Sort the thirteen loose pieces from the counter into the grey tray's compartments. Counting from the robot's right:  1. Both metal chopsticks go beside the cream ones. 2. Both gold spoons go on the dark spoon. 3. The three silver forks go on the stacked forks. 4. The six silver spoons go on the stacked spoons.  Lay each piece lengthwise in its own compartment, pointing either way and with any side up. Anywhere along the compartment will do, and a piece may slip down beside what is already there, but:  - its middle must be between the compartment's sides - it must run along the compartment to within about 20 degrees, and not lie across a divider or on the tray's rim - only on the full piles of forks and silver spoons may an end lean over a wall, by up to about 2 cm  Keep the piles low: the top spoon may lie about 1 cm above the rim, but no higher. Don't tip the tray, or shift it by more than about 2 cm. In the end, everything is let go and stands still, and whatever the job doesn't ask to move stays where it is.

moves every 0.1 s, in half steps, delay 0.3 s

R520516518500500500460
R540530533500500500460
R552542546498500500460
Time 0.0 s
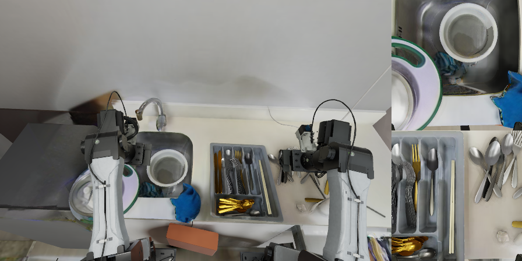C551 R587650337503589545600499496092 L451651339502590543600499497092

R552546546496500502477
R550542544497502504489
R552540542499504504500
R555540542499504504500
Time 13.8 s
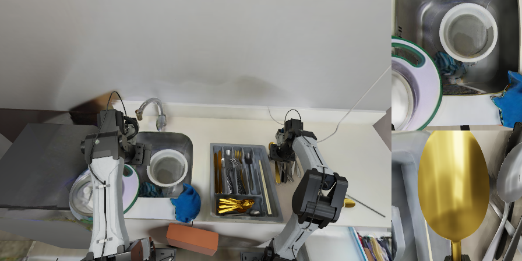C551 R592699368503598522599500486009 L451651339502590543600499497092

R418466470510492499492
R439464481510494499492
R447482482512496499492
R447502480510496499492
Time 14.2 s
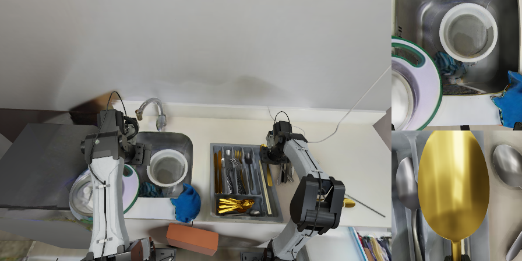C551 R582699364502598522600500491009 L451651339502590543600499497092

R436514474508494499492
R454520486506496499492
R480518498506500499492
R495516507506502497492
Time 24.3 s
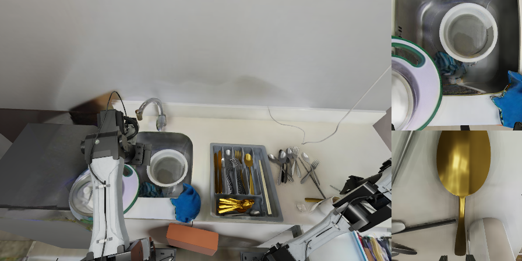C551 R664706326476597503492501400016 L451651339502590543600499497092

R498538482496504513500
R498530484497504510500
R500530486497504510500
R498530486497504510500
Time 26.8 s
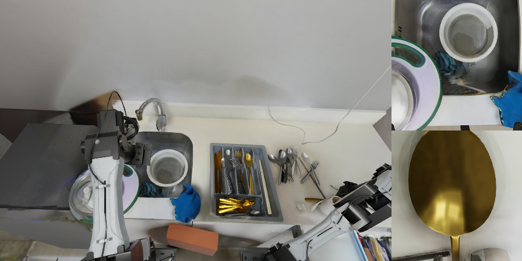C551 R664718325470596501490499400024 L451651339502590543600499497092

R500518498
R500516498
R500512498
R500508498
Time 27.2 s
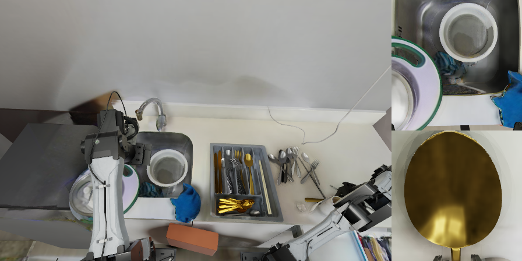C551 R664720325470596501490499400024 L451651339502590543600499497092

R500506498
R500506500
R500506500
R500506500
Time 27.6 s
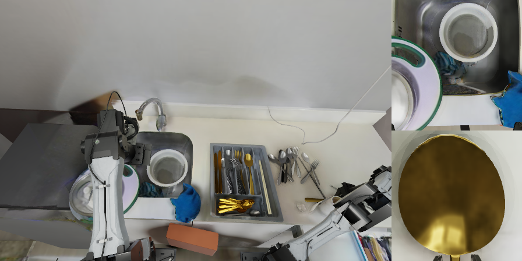C551 R664721325470595501490498400024 L451651339502590543600499497092

R500506500
R500506500
R500504498
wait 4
R500500500500500500476
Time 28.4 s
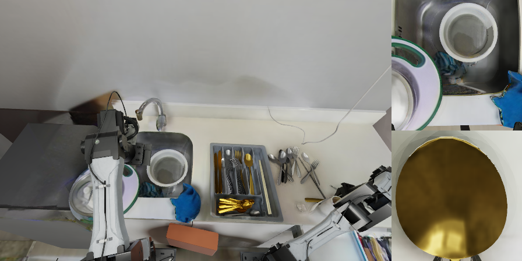C551 R664721325470595501491498400024 L451651339502590543600499497092

R500500500500500500476
R500500500500500500493
R500500500500500500493
R500500500500500500493
hold
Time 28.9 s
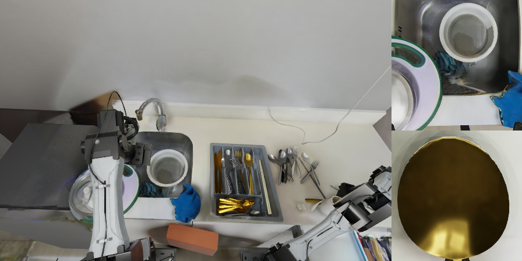C551 R664721325470595501491499400008 L451651339502590543600499497092

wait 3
R514486514503500496493
R525470527505500491493
R530466529506500487493
R521462524506500487493
R512448519506500487493
R514434518510500483493
R510414517511498478493
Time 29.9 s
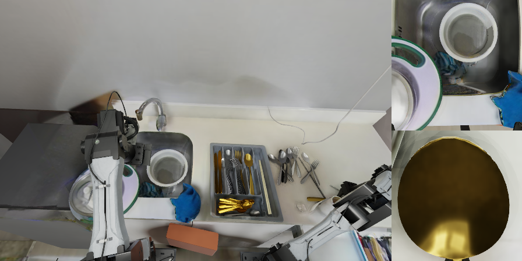C551 R667720327472596503491500400008 L451651339502590543600499497092

R506396515515496476493
R501384512517488472493
R501390512516480470493
R504394514516476470493
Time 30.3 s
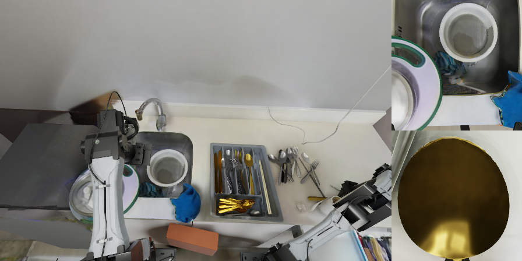C551 R667716327475597504491502400008 L451651339502590543600499497092

R506398515514472468493
R507390521514472466493
R505380528512472466493
R502388530509472471493
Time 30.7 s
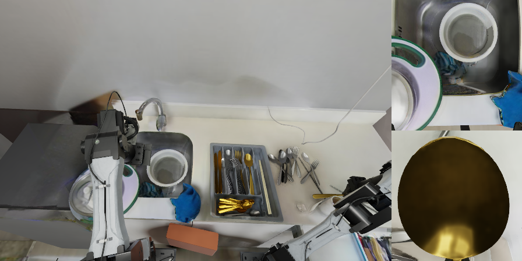C551 R668706328484598509499509400008 L451651339502590543600499497092

R502396530507472473493
R481408539507470477493
R459422545506468479493
R442426551506466481493
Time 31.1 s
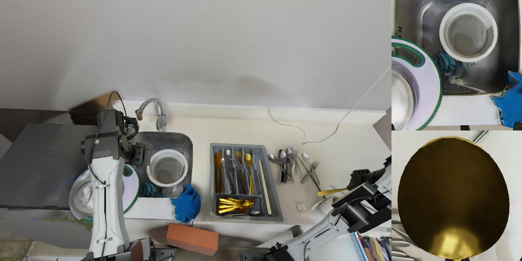C551 R668695332492599512513513402008 L451651339502590543600499497092

R450424536506474483493
R445432531504476485493
R439446532503474488493
R426456539501470488493
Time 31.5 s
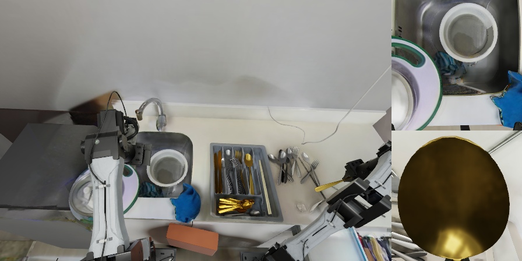C551 R662690340494599513529514405008 L451651339502590543600499497092

R441456529503476490493
R443454527504478487493
R441452527506476485493
R427452533508472485493
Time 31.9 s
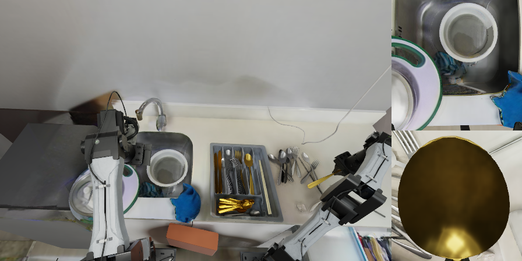C551 R650688348493599510544512411008 L451651339502590543600499497092

R443452527508476487493
R442454521508476487493
R438458520508476487493
R422458524508472487493
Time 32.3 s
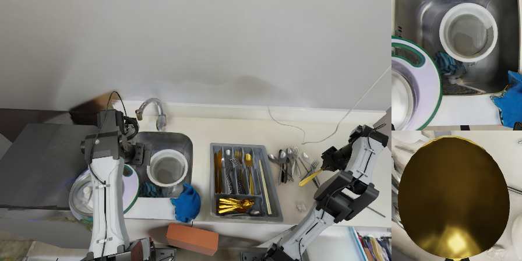C551 R639687353493599509556512418008 L451651339502590543600499497092

R440454519509478489493
R439454515511478489493
R435458514511476489493
R419460516509470489493
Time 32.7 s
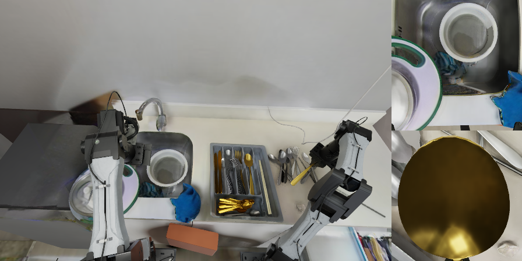C551 R630688356493599509565511425008 L451651339502590543600499497092

R439458514511476489493
R441460509511478489493
R434460506511476489493
R418460508511472489493
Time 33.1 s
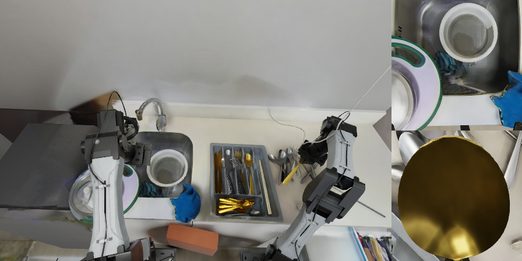C551 R618687359493599508575511434008 L451651339502590543600499497092

R438458508511478491493
R448462506507480493493
R453466508501482494493
R440468503497478494493
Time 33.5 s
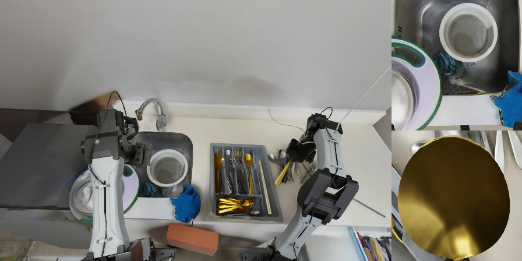C551 R606687361494599508583510445008 L451651339502590543600499497092

R433468508498474496493
R428470507498472496493
R424474503495472495493
R418476502495470495493
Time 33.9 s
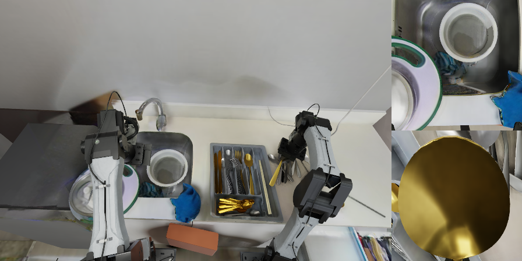C551 R595686361492600504589508455008 L451651339502590543600499497092

R444476505500478496493
R456488505500480496493
R458498505497480494493
R448506502493476495493
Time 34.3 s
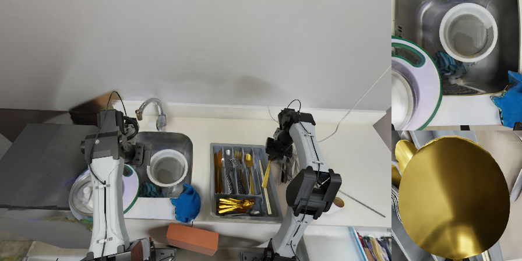C551 R581686360492600496595506470008 L451651339502590543600499497092

R442508501491474495493
R461520509491476495493
R478530519491478495493
R489538522489480495493
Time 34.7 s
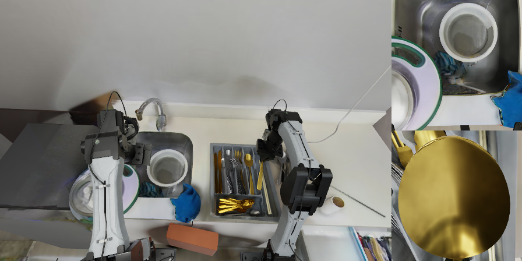C551 R573690359493599488598504480008 L451651339502590543600499497092

R491542523489478493493
R493538521495482495493
R496530521500488496493
R500522518501494496493
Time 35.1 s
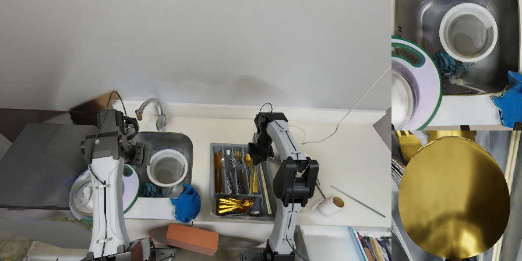C551 R570700360495597477599502489008 L451651339502590543600499497092

R502512514503496496493
R501510512501496496493
R501508510
R501510508500496496493
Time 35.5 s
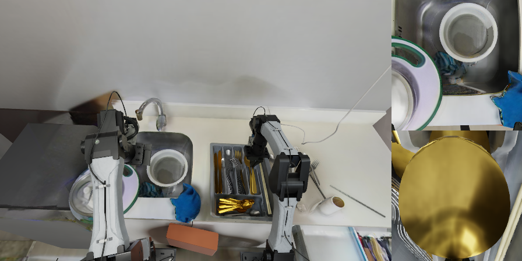C551 R569707361497596473600501493008 L451651339502590543600499497092

R499508510
R499508510
R499506512
R499504510
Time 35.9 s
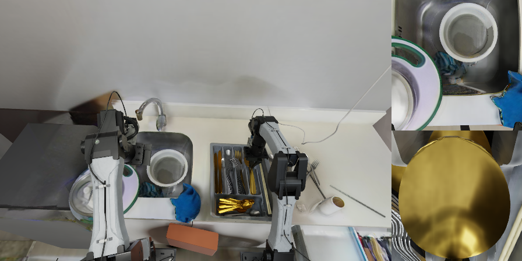C551 R569710361497596471600501494008 L451651339502590543600499497092

R500504504
R500506502
hold
hold
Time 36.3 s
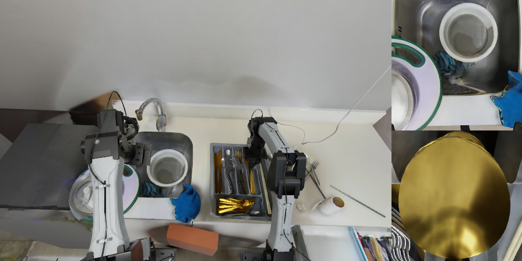C551 R569711363497596473600501494008 L451651339502590543600499497092

hold
R500496502
R498496502
R498496502
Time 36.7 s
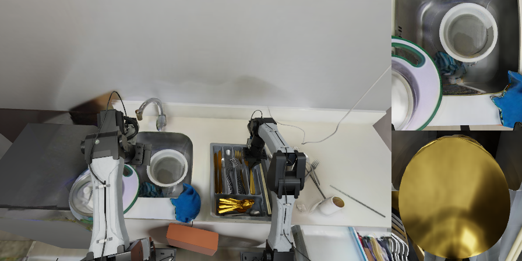C551 R570712363498596473600501494008 L451651339502590543600499497092

R498496502
R498496502
R498496502
R498496502
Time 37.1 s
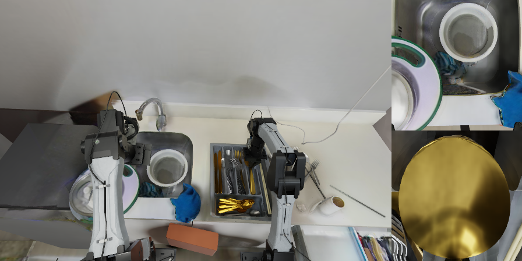C551 R570712363499596473600500495008 L451651339502590543600499497092

R498496502
R498496502
R499496504
R500496502
R500496504
R500496504
R500496504
R500496504
R500496504
R500496504
R500496504
R500496504
R500496504
R500496504
R500496504
R500496504502502502514
R500496504502502502508
R500496504
R500496502
R500496504
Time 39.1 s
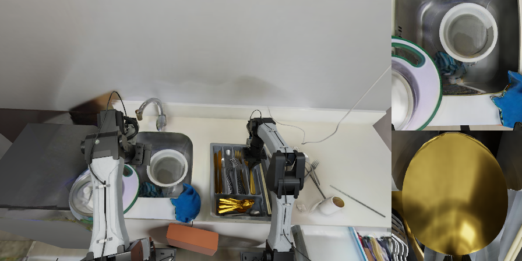C551 R569712363499596473600499495018 L451651339502590543600499497092

R500496502
R500496502
R499476510508502501500
R500456516516502502500
R500440520520502502500
R500422520524502501500
R502406518524504501500
R503400512520508502500
